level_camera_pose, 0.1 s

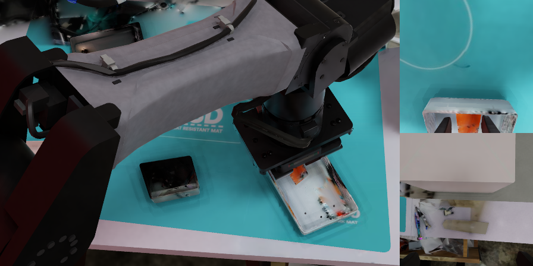R 365 387 257, 1 89 46, 100 2 -6, 92. L 25 688 318, 0 100 -1, 91 0 42, 30. Camera 703, -10 88 46, 99 11 0
R591597314501589546600502494092 L506672329500600499591500542030

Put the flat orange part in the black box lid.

L506672329500600499591500542009
